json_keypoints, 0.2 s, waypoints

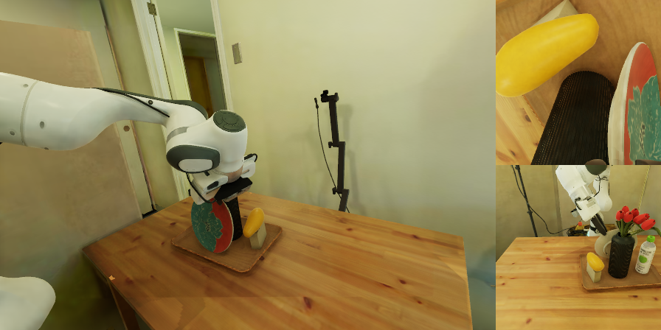R 545 -50 201, 33 52 -78, -93 34 -16, 23. Camera 79 -544 502, 75 60 -28, 59 -80 -13
{"arm": {"points": [505.1, -113.0, 294.9, 564.9, -57.6, 204.3, 525.2, -42.9, 197.2]}}

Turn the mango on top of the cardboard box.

{"arm": {"points": [497.7, -122.3, 312.4, 557.5, -67.1, 221.5, 516.4, -52.1, 214.4]}}
